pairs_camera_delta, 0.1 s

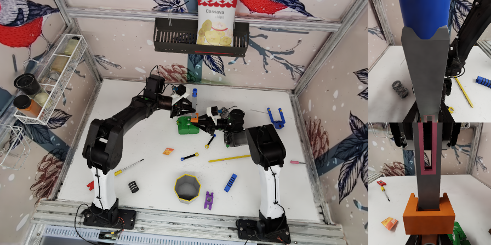R 53 -4 967, -100 -9 3, 9 -84 54, 16. L 36 -59 881, 96 19 19, -6 85 -53, 18. Camera 935, 1 -53 -85

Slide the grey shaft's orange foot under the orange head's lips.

R: position x=-2 y=+0 z=-1 rotation rx=+0.6 ry=-0.4 rz=-0.5 grip=-16 | L: position x=+7 y=+1 z=+1 rotation rx=+0.0 ry=+0.0 rz=+0.5 grip=-18
